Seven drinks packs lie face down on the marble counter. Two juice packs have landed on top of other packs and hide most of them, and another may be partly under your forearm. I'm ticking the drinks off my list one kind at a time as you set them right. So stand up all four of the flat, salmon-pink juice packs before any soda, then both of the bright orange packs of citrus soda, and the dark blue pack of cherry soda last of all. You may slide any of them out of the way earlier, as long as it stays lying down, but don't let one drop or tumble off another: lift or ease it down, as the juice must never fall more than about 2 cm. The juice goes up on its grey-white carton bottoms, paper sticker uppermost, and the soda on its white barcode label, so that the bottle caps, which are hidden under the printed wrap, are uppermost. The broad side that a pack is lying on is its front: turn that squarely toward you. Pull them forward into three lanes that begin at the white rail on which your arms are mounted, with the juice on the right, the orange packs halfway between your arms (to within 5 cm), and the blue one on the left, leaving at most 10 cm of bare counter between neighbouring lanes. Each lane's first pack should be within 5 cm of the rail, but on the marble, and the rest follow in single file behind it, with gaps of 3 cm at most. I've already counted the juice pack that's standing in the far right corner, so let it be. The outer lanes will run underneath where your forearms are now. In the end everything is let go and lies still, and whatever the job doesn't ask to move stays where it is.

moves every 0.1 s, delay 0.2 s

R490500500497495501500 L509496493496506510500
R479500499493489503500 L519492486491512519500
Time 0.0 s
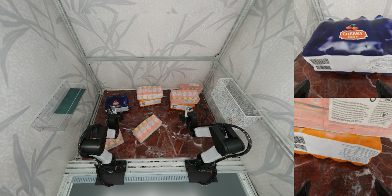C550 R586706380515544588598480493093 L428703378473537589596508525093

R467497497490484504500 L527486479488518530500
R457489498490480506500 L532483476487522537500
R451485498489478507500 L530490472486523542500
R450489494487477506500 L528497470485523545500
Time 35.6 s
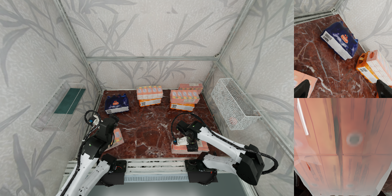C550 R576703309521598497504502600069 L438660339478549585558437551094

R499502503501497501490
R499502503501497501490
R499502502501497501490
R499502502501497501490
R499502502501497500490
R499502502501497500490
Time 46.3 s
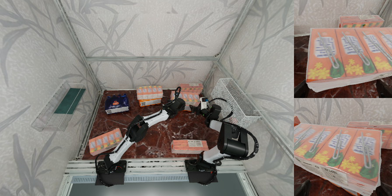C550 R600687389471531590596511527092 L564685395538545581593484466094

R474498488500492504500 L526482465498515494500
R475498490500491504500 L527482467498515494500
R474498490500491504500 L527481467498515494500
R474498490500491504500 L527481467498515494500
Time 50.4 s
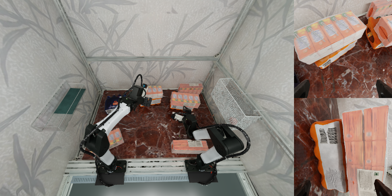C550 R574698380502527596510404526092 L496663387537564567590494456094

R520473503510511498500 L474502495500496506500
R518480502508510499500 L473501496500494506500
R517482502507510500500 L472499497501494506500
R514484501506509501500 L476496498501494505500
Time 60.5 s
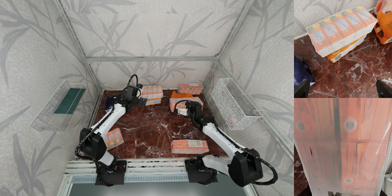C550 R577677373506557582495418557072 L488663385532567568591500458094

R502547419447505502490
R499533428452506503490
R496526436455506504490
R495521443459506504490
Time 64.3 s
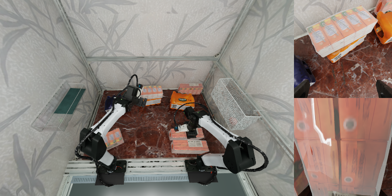C550 R575703331500600500500500600071 L488663385532567568591500458094

R502521494
R502521494
R502521494
R502521494
R502521494
R502520494497500499490
R502520494497500499490
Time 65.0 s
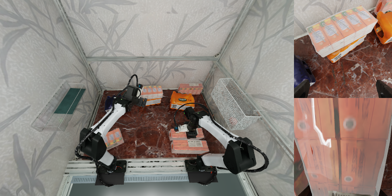C550 R575703331500600501500499600071 L488663385532567568591500458094

R502520494497500499490
R501510497498500499490
R500500500500500500490
hold
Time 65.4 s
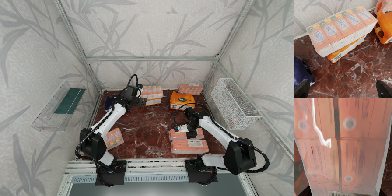C550 R575703331499600501500499600071 L488663385532567568591500458094

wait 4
R500496500499500500514
R500491500499500500511
R497475500500500501510 L497501498
R496466494498501501500 L494503496499500499500
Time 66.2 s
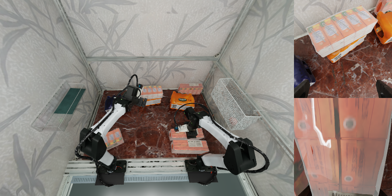C550 R575702332499600503500497600077 L488663385532567568591500458094

R482468487496503506500 L479509485497500499500
R468475483496506511500 L465515474495500498500
R451488478493508516500 L451519461494500498500
R443494479492510518500 L447517455495501498500
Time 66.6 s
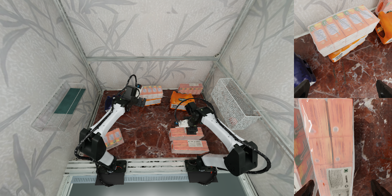C550 R570691336493599510501490599082 L484664384531567567591499459094

R436499485493512519500 L447520450495501498500
R431502492494514520500 L448526447494502499500
R427508496494514520500 L450532444493501499500
R426514499493515519500 L451534443493500499500
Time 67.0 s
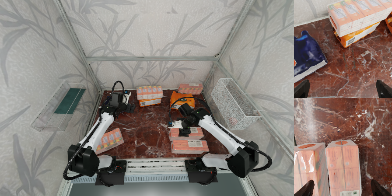C550 R552687331476597508505493600082 L464668373529568567594495465094

R424520499493515518500 L452536441494499499500
R423524498492515518500 L453538439495497499500
R422525498492515519506 L455539438497495500500
R420524500493515520506 L458540438497493501500
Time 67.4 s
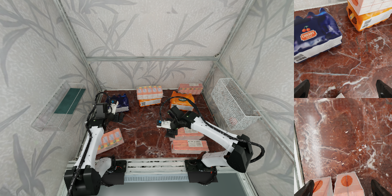C550 R529688330458590509514497599082 L443676358523569568596494474094

R417523500493516521507 L459539440498491502500
R414521499494516523500 L460539442498489502500
R415519499494516524500 L465537444497489502500
R417516500495517525500 L470534448496490501500
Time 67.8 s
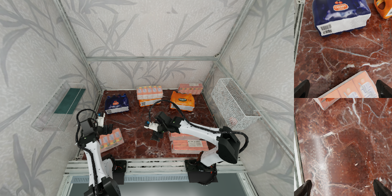C550 R504695328444582509523506597090 L422684340505568573600499495094

R419514502495518526500 L476532451496492497500
R418511502496518528500 L478531453496493494500
R418506503497518531500 L489536458498498485500
R418499505498519533500 L498538465500502479500
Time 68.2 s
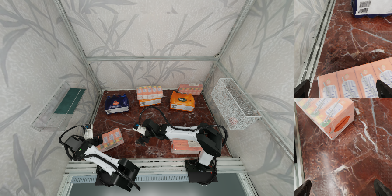C550 R480703325430571510532517593090 L404691321482570569598505520094

R426492507499518533500 L513537478503507475500
R436489508500517532500 L521531489506509475500
R459485509500513524500 L522515499506509484500
R477484509501510517500 L519502504506506491500
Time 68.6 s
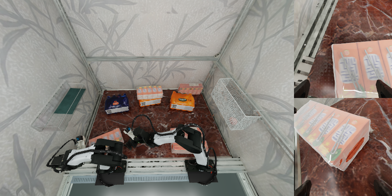C550 R457711322418554518538528588090 L398706308494577564595484528094

R490483508501507512500 L517494506506504496500
R493487507501506509500 L517495506505502494500
R495492505500504506500 L518495506505502493500
R496495504500504505500 L518495506505501493500
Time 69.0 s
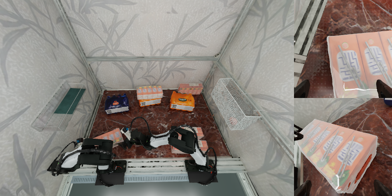C550 R450709323413543523539533586090 L399709307501576565595479522094

R497497502500503504500 L516495506504501493500
R498500501500502502500 L514497504503500494500
R499503499 L511499503502500495500
R500503498 L508500502501500496500
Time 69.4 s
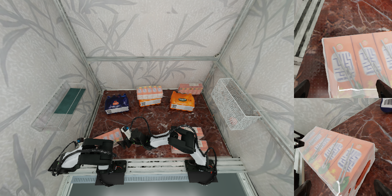C550 R449706325412539526540535585090 L401708308504574567595477520094

R500502499 L505501501
L503502500
L502502500
L501502500
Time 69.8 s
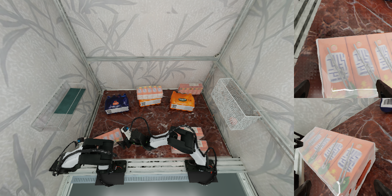C550 R449707324412539527541535584090 L403707308506573568594474520094

L501502500
hold
hold
hold
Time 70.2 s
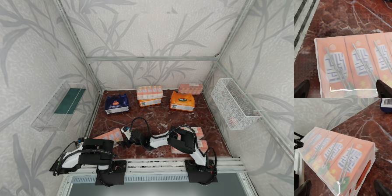C550 R449707324412539527541535584090 L403707308507573568594473520094

hold
R494504495500501500500 L500502499501502499500
R489506490 L502504499501504498500
R490506490 L503503500501505498500
R490506491 L506502501502505498500
R492504495 L508501502502504498500
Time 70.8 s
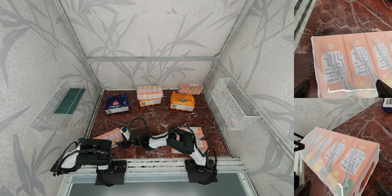C550 R446708323411538526540535584090 L404709308510572568594470518094

R491503498 L510502503502504497500
R493504497 L510501503502504497500
R495503495499500500500 L511500503501503495500
R495501491499498501500 L511499502501503495500
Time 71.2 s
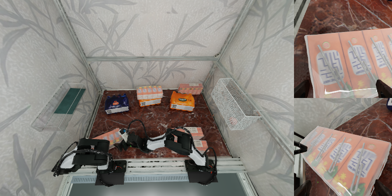C550 R444708321412538528542535584090 L405710308513571569594468515094

R494499488499496501500 L511498502501503494500
R493497486499495502500 L513497502501503493500
R493497486499495502500 L513497502501503493500
R493497486499495502500 L513497502501502493500
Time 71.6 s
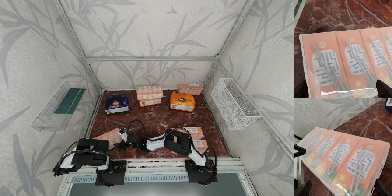C550 R443709322412538529543534584091 L406710309515571569593467514094

R493497486499495502500 L513497502501502493500
R493497486499495502500 L513497502501502493500
R494497487499495502500 L513497502501502493500
R494497487499495502500 L513497502501502493500
R494497487499495502500 L512497502501502493500
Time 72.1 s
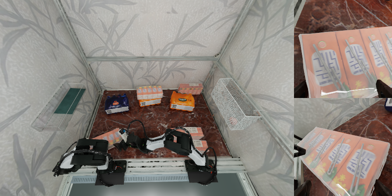C550 R443709322412538530543534584091 L406710309515571569593467514094

R494497487499495502500 L512497502501502494500
R494497487499495502500 L512497502501501494500
R494497487499495502500 L512497502501501494500
R494497487499495502500 L513497502501501494500
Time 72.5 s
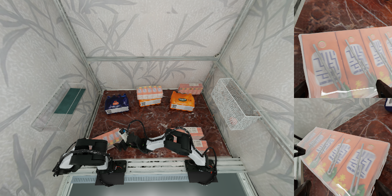C550 R443709322412538530543534584091 L406710309516571569593466513094

R489491478498491504500 L521493503500502489500
R485484470498488507500 L529490504499503483500
R485480472499489508500 L532488505498503480500
R484477474499489509500 L535485506497503477500
R491476477500493509500 L542484510499505477500
R498474481500497510500 L549484514500508477500
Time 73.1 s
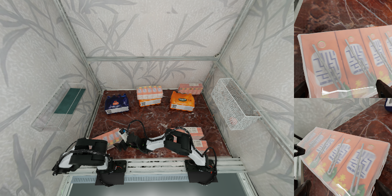C550 R443709322412538530543534584091 L406710309518572567593466513094

R505474483500501510500 L555483517502510476500
R511473483500503511500 L560483517502512475500
R517473482499505510500 L564483517504514475500
R521472482498507510500 L566483517505515475500
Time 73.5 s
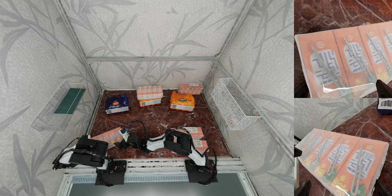C550 R445709324414536536548533581091 L408709312524574562593465506094

R521472484497508510500 L566483516507516475500
R520471486497508511500 L564483514509516475500
R518471488497508511500 L562484513510516475500
R517471489498508512500 L560485512511516476500
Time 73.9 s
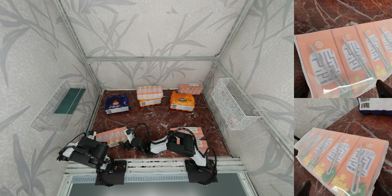C550 R455710325421537549560532573091 L416709317537572558592462488094

R517471491498508512500 L559485512510517477500
R516471492498508512500 L557486511509517478500
R516471493497509513500 L556487511507517479500
R516471494497510513500 L555487511506517480500
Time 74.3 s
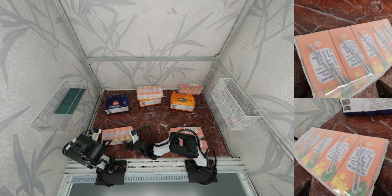C550 R464710326430537561571531563091 L424709323552564557586460467094

R516471494497510513500 L555487511504517481500
R515472495497510513500 L554487511502516482500
R514472496498509513500 L552486511500514482500
R512473497498509513500 L551485511498513482500
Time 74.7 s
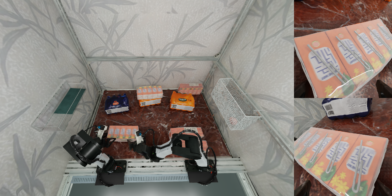C550 R473711327441537572581531551092 L433709330565557551576462447094

R511473498497509514500 L550485511496512482500
R510473499497509514500 L549484510496511482500
R511474501497509514500 L549484509495511482500
R511474502498509514500 L549483509495511483500
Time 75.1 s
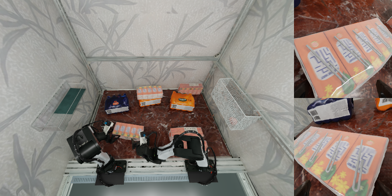C550 R481711328452536580587529539092 L441709337572555541565464434094

R511475503498509514500 L549483509495511483500
R510476504498509513500 L547483506495511483500
R504475503498507513500 L540483501494508483500
R503476503499506513500 L537483499494508483500
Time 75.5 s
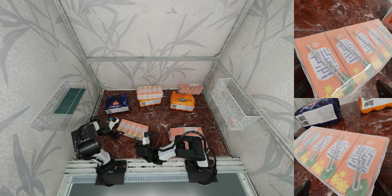C550 R487711329463536586591530528092 L449709344577555533557464426094

R502476504499505513500 L535483497495507484500
R501476505499505512500 L535483497495508485500
R499476504499504512500 L531484493495506485500
R499476505500503512500 L530484493495506486500
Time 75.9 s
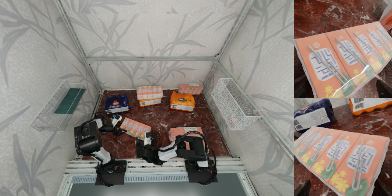C550 R491711330468535588593531521092 L454709347580554527552462423094

R498477505500503512500 L529484492495506486500
R499477505500504511500 L530484493495507486500
R500477506500504511500 L531484493496508486500
R500477506500504511500 L531484493496508486500
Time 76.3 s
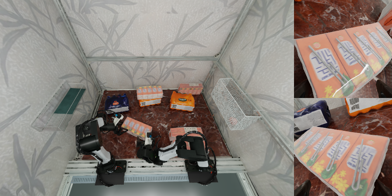C550 R492711330471535589593531518092 L457709349581553525549461422094

R498477506500503511500 L528484491496506487500
R496477506500502511500 L526484489496505487500
R495478505499502511500 L524484488495505487500
R495478505499501511500 L523484488496505487500
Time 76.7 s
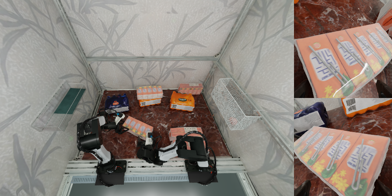C550 R494711330473535590594531516092 L459709350582553522547461421094

R494478505500501511500 L523484488496505487500
R494478505500501510500 L522484487496504487500
R494478505500501510500 L522484487496504487500
R494478505500501510500 L522484487496504487500
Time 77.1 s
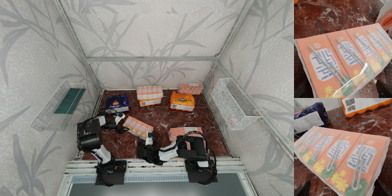C550 R494711330473535590594532515092 L459709351582553522546461421094

R494478505500501510500 L523484488496504487500
R499485503499501506500 L514491494498503493500
R504493501498500502500 L505497500500501498500
R514491498499501500500 L496493507501501500500
R524489494500502498500 L487490513503501501500
R525483483497501497500 L475481513503498502500
R527480474495501493500 L465473512505496503500
R521500478498510482500 L465490500510498497500
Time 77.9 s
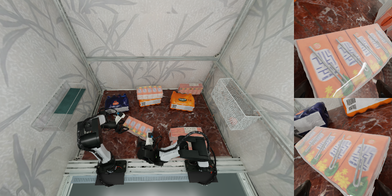C550 R494709328471536589592535516092 L458708351583553520545459421094

R514520484502519472500 L471510487514503491500
R514530510510524473500 L492522482513508488500
R528533532516527475500 L509521484512510487500
R539517534517521479500 L513506493513508492500
